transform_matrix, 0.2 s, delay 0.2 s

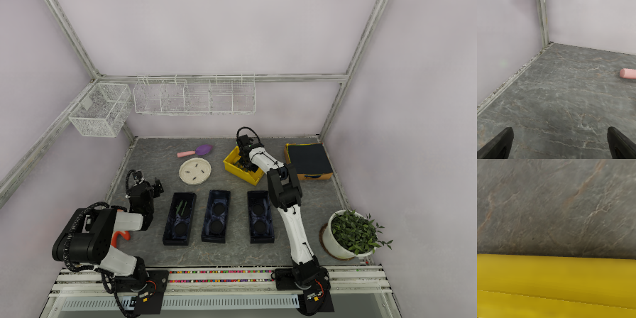R 525 -132 19, 39 -7 -92, -55 -82 -17, 10. L 378 361 96, 87 38 -31, 39 -92 -3, 92. Camera -121 -68 877, 63 0 -78, -1 -100 -1
right matrix: 0.738 -0.547 0.395 0.525 -0.569 -0.819 -0.071 -0.132 0.362 -0.172 -0.916 0.019; gripper: 0.010
left matrix: 0.294 0.388 0.873 0.378 0.092 -0.921 0.378 0.361 0.951 -0.031 -0.307 0.096; gripper: 0.092

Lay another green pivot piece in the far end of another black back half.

right matrix: 0.735 -0.547 0.402 0.526 -0.571 -0.818 -0.069 -0.132 0.366 -0.179 -0.913 0.028; gripper: 0.004
left matrix: 0.293 0.388 0.874 0.378 0.092 -0.921 0.378 0.361 0.952 -0.030 -0.306 0.096
